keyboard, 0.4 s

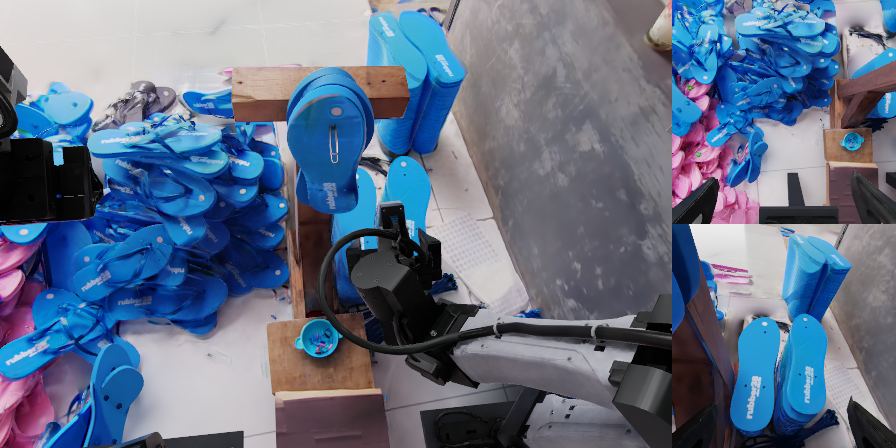R 116 604 293, 2 44 90, 98 -17 6, 91. L -268 371 222, -5 89 45, 99 -1 12, 92. Camera 951, 5 88 46, 100 -5 0

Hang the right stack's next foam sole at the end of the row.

R> d33 f30 w21 k16 e4
